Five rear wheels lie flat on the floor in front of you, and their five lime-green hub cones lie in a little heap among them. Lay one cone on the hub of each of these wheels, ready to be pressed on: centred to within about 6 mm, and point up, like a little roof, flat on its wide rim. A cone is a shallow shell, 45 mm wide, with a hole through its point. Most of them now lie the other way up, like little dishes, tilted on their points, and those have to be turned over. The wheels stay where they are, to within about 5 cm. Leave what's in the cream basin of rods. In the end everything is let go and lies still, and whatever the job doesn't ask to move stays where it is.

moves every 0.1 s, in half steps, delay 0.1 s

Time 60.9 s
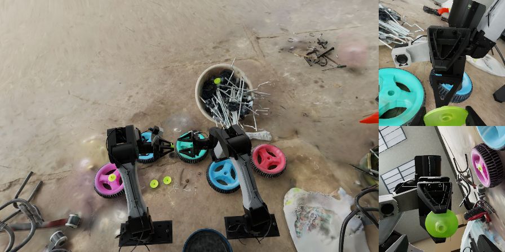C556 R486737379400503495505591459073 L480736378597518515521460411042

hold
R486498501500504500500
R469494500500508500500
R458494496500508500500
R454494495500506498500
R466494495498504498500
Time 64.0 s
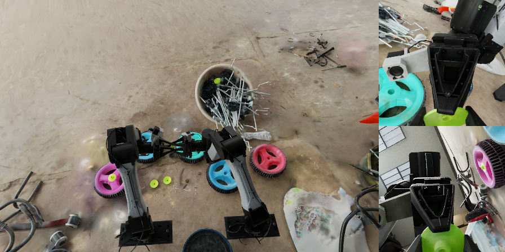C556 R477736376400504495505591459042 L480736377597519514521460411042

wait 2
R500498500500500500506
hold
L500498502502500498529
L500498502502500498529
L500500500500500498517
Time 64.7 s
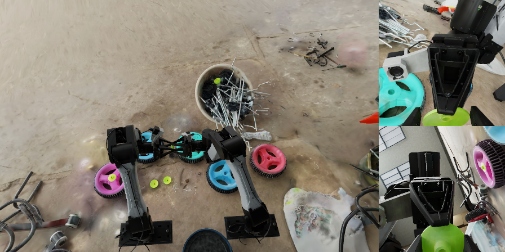C556 R477736376400504495505591459042 L480736378597519514521461410070

hold
R523502503 L495502495
R549504508 L489504494
R594512511504506497500 L474512485500500502500
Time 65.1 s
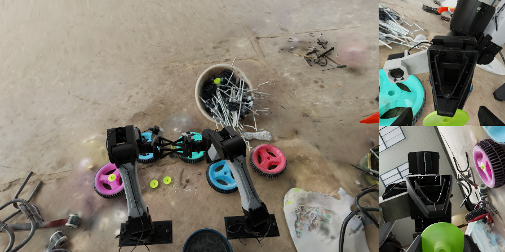C556 R478737376400504495506590458042 L480735377597519514520461410070

R632516518507512496500 L462520475
R657520517516528489500 L455540460503508524500
R662524512523540483500 L457558450505518544500
R660528504529550472500 L470570443508528560500
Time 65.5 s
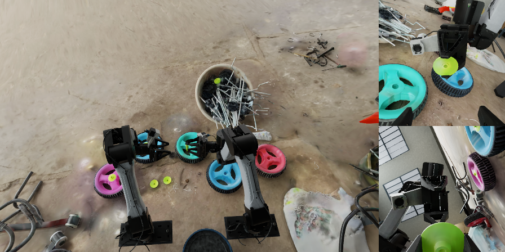C556 R502739378401509510504591459042 L474739374596523514522463410070

R661536510535556460500 L475570446512532571500
R664544514534558446500 L475564458519534576500
R667550517532560434500 L475564466520532580500
R670556512523554422500 L478570472518530580500
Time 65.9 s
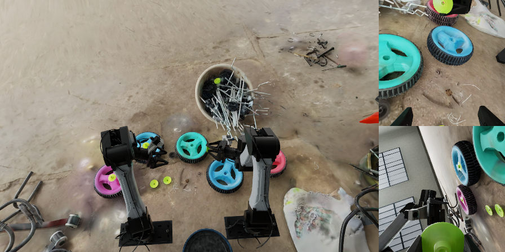C556 R528741379413525543513595471042 L472748365586551502517474405070

R671564506513550414500 L478574474518528580500
R676568501499540406500 L473574479518528580500
R678574494488534402500 L471570486520526580500
R679580486472524402500 L468566492522524579500
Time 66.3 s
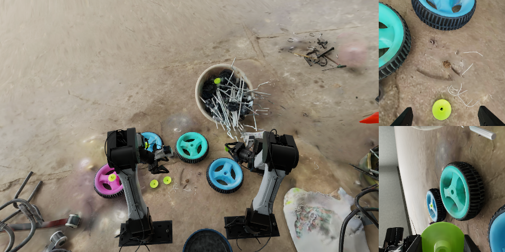C556 R554746382445552565544585471042 L473759358564576492507483402070

R680580484462516402500 L468564494524522579500
R682576481451504408500 L467560500523520575500
R682574473441498412500 L467556507525518571500
R671574465434490428500 L466548513525514562500
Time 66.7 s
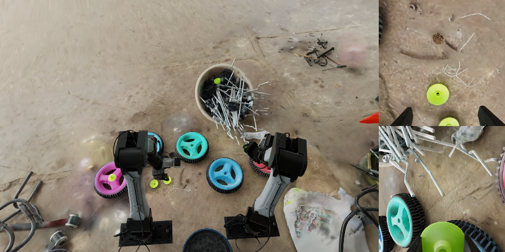C556 R581752385481578560574551456042 L473769352535593489495490401070

R654586452428486439500 L468542515524510556500
R623594440428484457500 L471536518522508549500
R596586438432484469500 L473534518521506543500
R562572445445486481500 L475530515515502536500
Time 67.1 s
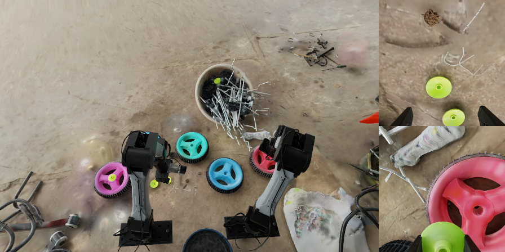C556 R603760384504593537586516452042 L472774352513599495487496401070

R539560453455488489500 L475530509512500530500
R520548459468492494500 L477522507509498523500
R511538465477496499500 L479514506508496517500
R506532470484500501500 L483510506507496513500
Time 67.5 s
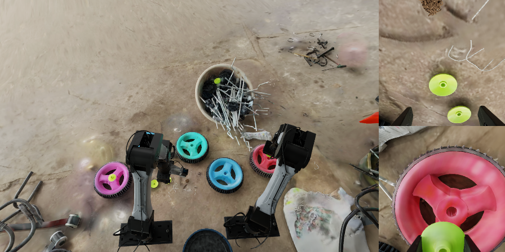C556 R608764382508597524589504456042 L471777353505600497485498401070

R505530476486502503500 L484508503504496511500
R504528479489502504500 L486508501504496509500
R504528481489502504500 L488508500504496509500
R503524483491502504500 L490508500504496507500
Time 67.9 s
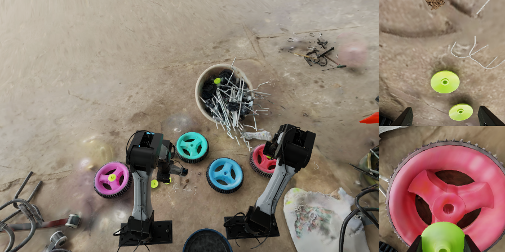C556 R608766380508597521590503456042 L470777353502600499486499401070

R502514489495502503500 L494504501
R500504498 L496502503
hold
hold
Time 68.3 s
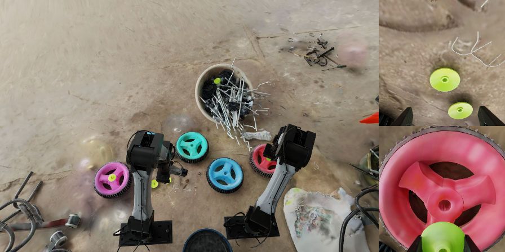C556 R608768379507598519589502455042 L469778354500600500488500401070

hold
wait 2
R506510511502500500500 L503512505502490498500
R515518523504500499500 L505524513505478497500
R520530531 L505546513504472497500
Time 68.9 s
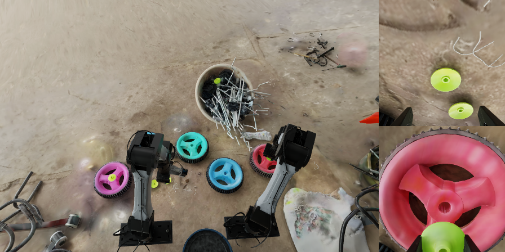C556 R609769380507598518589502455042 L469779354500600500491500400070

R523534532505500497500 L507558513504470497500
R517534521505500497500 L506558517505478497500
R509530514505500497500 L507550523507486496500
R503524504502500498500 L506534521505492497500
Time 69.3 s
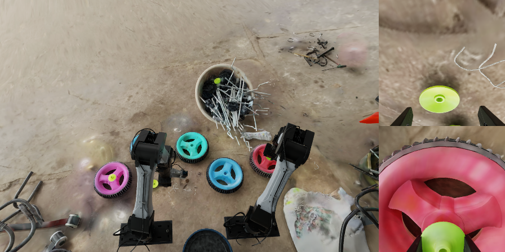C556 R611776382507598519589502454042 L468790352499600498503498400070

R500518498500498500500 L505524513504496497500
R500510500 L504512511
R502504502 L504504509
R503500504 L504500511
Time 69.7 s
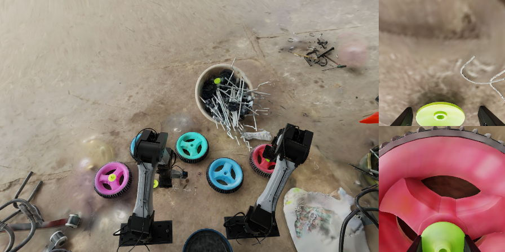C556 R610778382506598517589502455042 L468793352499600498504498400070

R503500505 L504500511
R503500505 L504498511
R503500505 L504498511
R503500504 L504500509
L503500505
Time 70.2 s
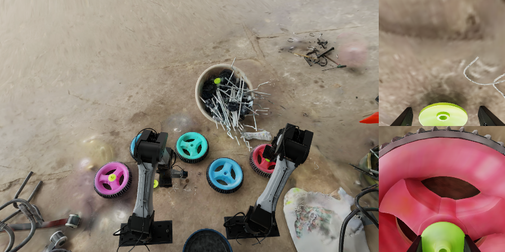C556 R611778382507598518589502455042 L469793353499600499504499400070

hold
hold
hold
hold
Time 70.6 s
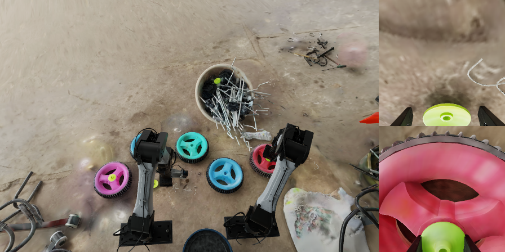C556 R611778382507598519589502455042 L469793353500600500504500400070

hold
R498500498500500500521 L500500500500500500468
R498500498500502500521 L500500500500500500468
R498500498500502500513 L500500500500500500483
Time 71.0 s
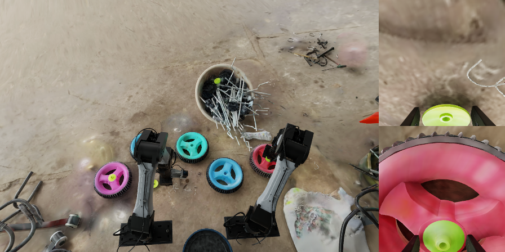C556 R611778382507598519589502455061 L469793353500600499504499400044

L500500500500500500494
R497500496 L500500500500500500494
R497500496 L500500500500500500494
R497500496 L500500500500500500504
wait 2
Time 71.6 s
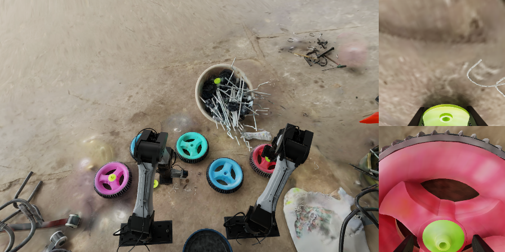C556 R611778382507598519589502455062 L469793353500600499504499400044

hold
hold
R490476500 L500482502
R480456500 L502462502
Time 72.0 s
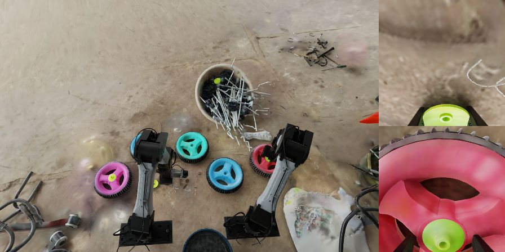C556 R611778382507598518589502454062 L469793353500600499504499400044

R445424503498500502500 L506428507505490495500
R416394509497498507500 L511396514510480488500
R385378515494498520500 L517380523521458473500
R369380506486500531500 L522382526527442460500
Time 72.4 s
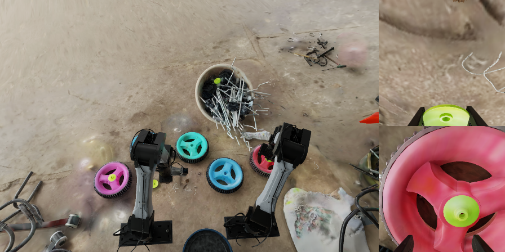C556 R600767382504598517590504456062 L471781355505600505512504401044

R356390493477502546500 L520392520526430448500
R349394488472504553500 L522398528529428441500
R341394483467504560500 L530400539529428433500
R334390479466502564500 L534396546530430427500
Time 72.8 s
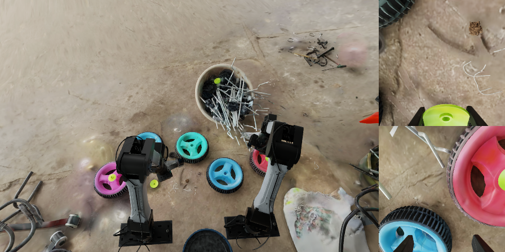C556 R579754384483598507587518455062 L472767355525595521547507412044

R330386477465502566506 L535392550529436421500
R327390472461502569506 L535388552528440417500
R324394468459502572506 L535382554525448411500
R326402466456502574500 L537376554524452405500
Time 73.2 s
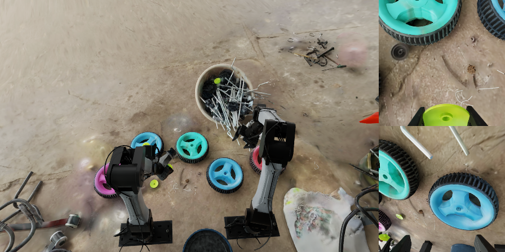C556 R556738385455589496580538453068 L476755359547578541574490433044

R325408462452502575500 L538366556521462402500
R325408464452502575500 L539356553518472398500
R326402468454502573500 L540342557516484397500
R327398472456504572500 L541336553512496398500
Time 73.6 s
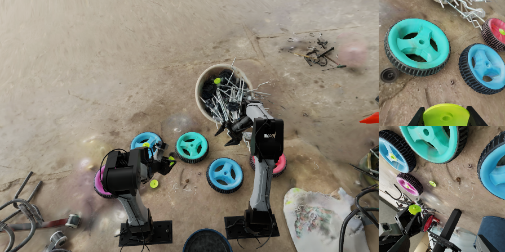C556 R530727383429568480566553446070 L480739366567549556574456449044

R338400478459504568500 L542346545506508407500
R349406480462506563500 L539354539502518418500
R372418483466506552500 L534364538503522436500
R393428485470506545500 L531374532504524450500
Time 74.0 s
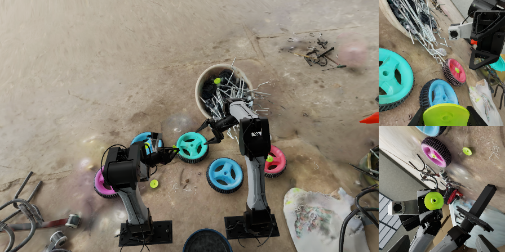C556 R507717379414542470551560438070 L486723372583518553547426452044

R419442492475506536500 L529402521503520467500
R438456494480506531500 L525428513503518477500
R462468502486506523500 L519452504505512487500
R478478502491504516500 L511468502509506492500
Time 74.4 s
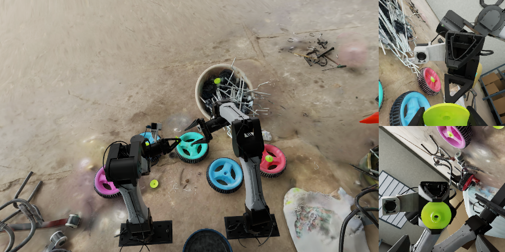C556 R497712378409528469542561432070 L489713375589506545530418451044

R488486502492504512500 L504474501512502498500
R490488500491502508500 L503476504512500500500
R492490500493502507500 L501478504513500502500
R491492498493502507500 L501480504515500501500
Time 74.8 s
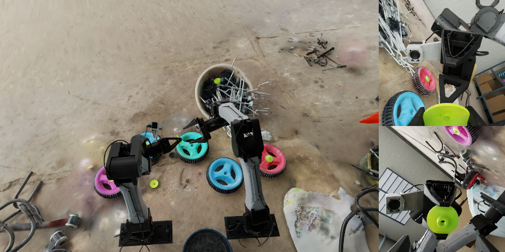C556 R496711378408526469540561431070 L490712375589505544528417452044

R493492497495502505500 L501480504513500502500
R495496497495500503500 L501484504511500502500
R497498496 L501488504506500501500
L500492502
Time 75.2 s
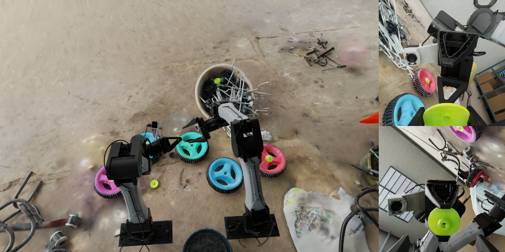C556 R495710378407522470538560429070 L490711375590503544528419448044

L498492502
R500494500 L500496502
R500494502
R498496502
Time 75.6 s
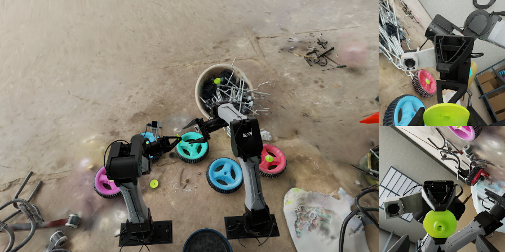C556 R495710378408522469538559429070 L490710376590503544529420447044

hold
hold
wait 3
R485496497505500503500
R469494496507500505500
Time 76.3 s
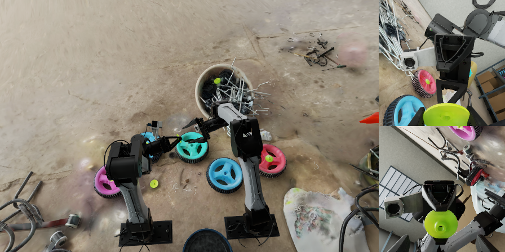C556 R495710378408522469538560430070 L490710376590503544529420447044

R459494488507500503500
R456486482507502503500
R467476486504504501500
R476472495502504502500
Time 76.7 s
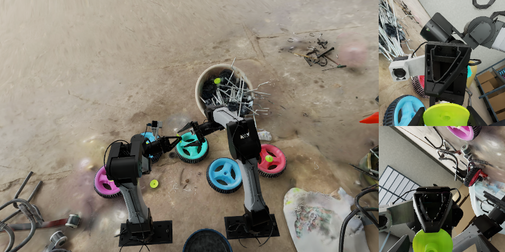C556 R488713373408523467540559430070 L490710376590503544529420447044

R489476504
R496482503
R500484500
R502484498
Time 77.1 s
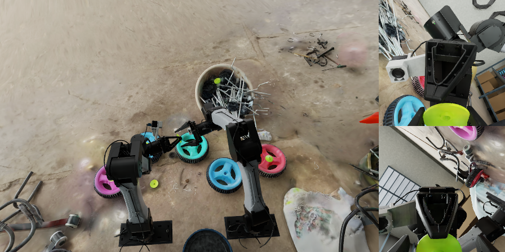C556 R487712374408523468539559429070 L490710376590503544529420447044

R502482498
R501482496
R502482498
R502484500
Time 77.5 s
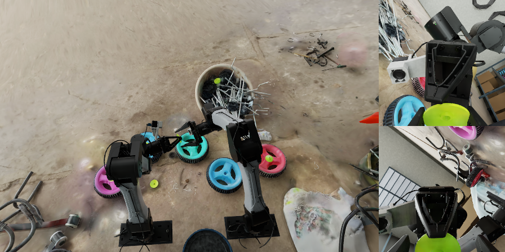C556 R487711374408523469539559429070 L490710376590503544529420447044

R500490500
hold
hold
hold
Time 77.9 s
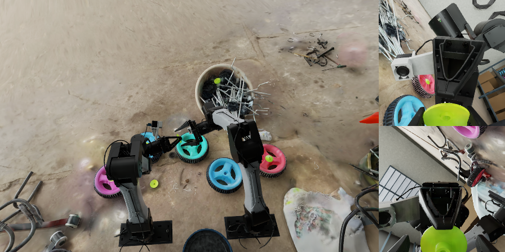C556 R487710374408522469538560429070 L490710376590503544529420447044

hold
hold
R500502500500500500468
R500502500500500500468
R500502500500500500482
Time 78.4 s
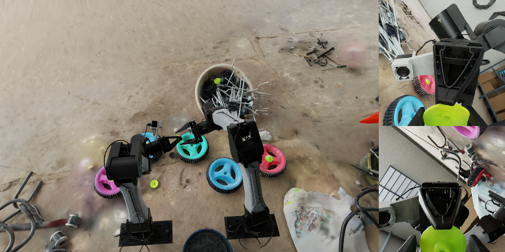C556 R487710374408522469538560429044 L490710376590503544529420447044

R500502500500500500494
R500502500500500498494
R500502500500500498494
R500502500500500500504
hold
L498500498500500500527
L498500498500500500527
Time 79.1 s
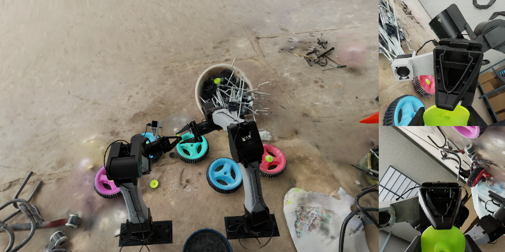C556 R487710374408522469538560429044 L490710376590503544529420447053

L498500498500500500516
hold
R512504508 L477510486
R521506514 L458520474
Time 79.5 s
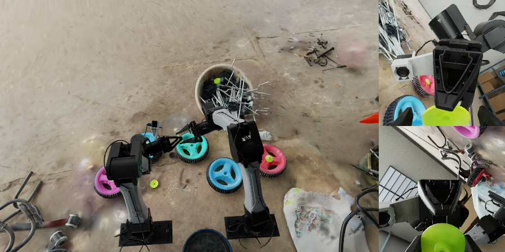C556 R487710374408522469538560430044 L490710376590503544529420447070

R542534536513498491500 L432558455494486509500
R559568557525496485500 L415594442488472519500
R566612566546488466500 L417624435477462537500
R563638559564482452500 L423636440472456553500
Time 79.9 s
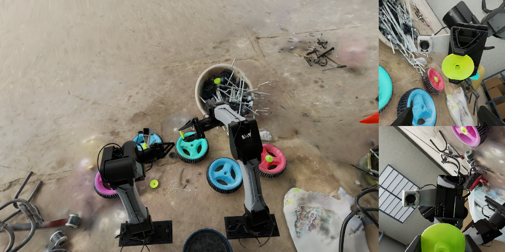C556 R492713382408529472540567438044 L477720369582511556541420456070

R549642549576472442500 L430648445462460573500
R541640549585466438500 L431664443448466586500
R534642556589460435500 L432672438438480594500
R532646559590458433500 L433674432428490598500
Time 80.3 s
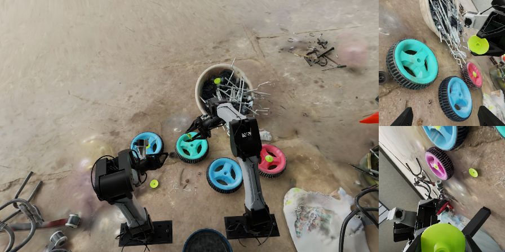C556 R498729388423561479564571471044 L466737364558548566575437479070

R532650559586454430500 L435666430422508599500
R535656560583454426500 L437656429420520598500
R537650562577456425500 L438652425418530588500
R537648562571458426500 L440648414416534580500
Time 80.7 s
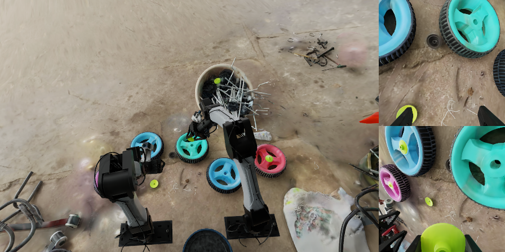C556 R500746393450586494585551514044 L458758361529586542596474487070

R536636556560462433500 L448626417425534564500
R535622554551468439500 L458602423435532552500
R533598544539476451500 L468572433450524537500
R530580535532480459500 L476554444459520527500
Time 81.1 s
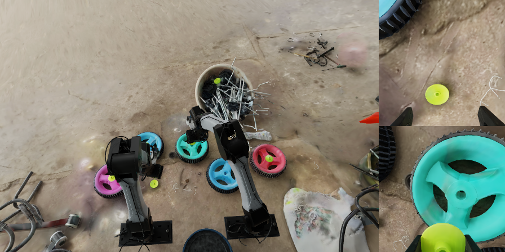C556 R501762398474596510590520538044 L453773355507599513597497475070

R526556525521488471500 L486536450469512517500
R522542518514492479500 L491526457475506509500
R519536512507496486500 L497520456480502504500
R516534507504498489500 L499520457482500502500
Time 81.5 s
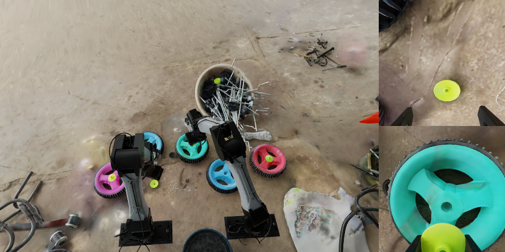C556 R503765401481597517589510544044 L451775354500600507596502471070

R515534503502498489500 L500520461484500501500
R515534501500500490500 L500520461484500499500
R512530500500500492500 L501516465485500499500
R508518500 L501510475490500500500
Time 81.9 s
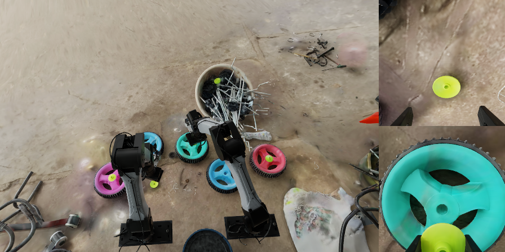C556 R504769400484597517589507544044 L451777351500600502595501470070

R501502506 L502504487
R499496504 L501502494
R498496502 L501502496
hold
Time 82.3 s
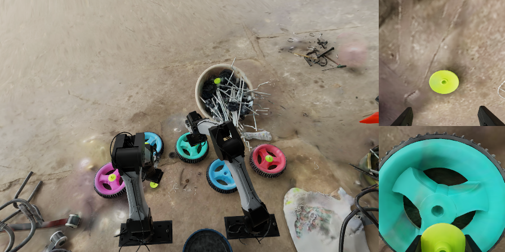C556 R505769401485597518589505545044 L451778349500600500595500470070

hold
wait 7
R487510509 L498516509504498499500
R475522519502500500500 L495534515508498500500
R472536522504500501500 L493552516508498500500
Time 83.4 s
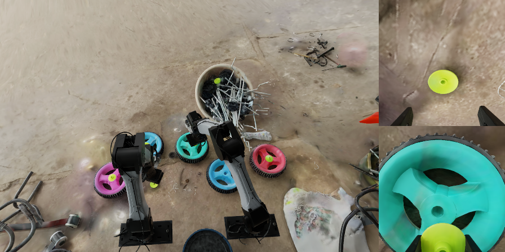C556 R503769403485597519589505545044 L451780349500600499595500470070

R475550515 L493558516508500500500
R491552498 L494552520508500500500
R499544496496504499500 L495542526510500500500
R502524498 L495530527508500500500
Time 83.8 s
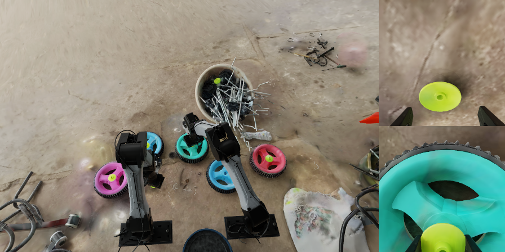C556 R501776403485597518588505546044 L451790346500600498595499470070

R500514500 L496520519506500499500
R499510504 L495510515
R499508504 L497504513
R499508504 L497500515
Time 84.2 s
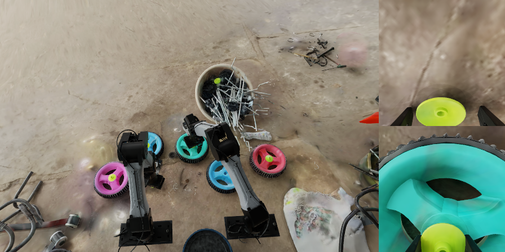C556 R501777403485597518589505546044 L451793347500600498595499470070

R498508502 L497500515
R500504502 L497500513
L497500513
L497500513
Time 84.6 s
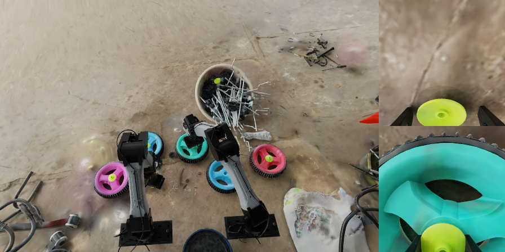C556 R501778403485597517589506544044 L451793347500600499595500470070

L498498511
L499500506
hold
hold
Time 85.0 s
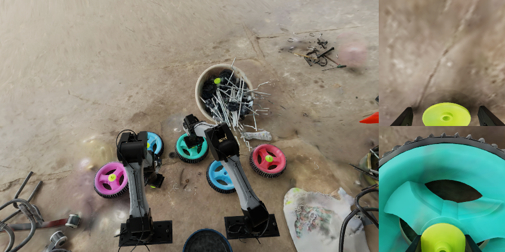C556 R501778403485597518589506544044 L450793349500600500595500470070

hold
R500500500500498500519 L502500500500500500468
R500498500500498500519 L502500500500500500468
R500498500500498500513 L502500500498500500483
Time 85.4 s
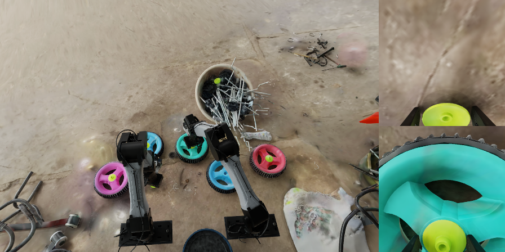C556 R501778403485597518589506544061 L450793349500600500595500470043

L500500500498500500495
L500500500498500500495
L502500498500500500495
L500500500500500500505
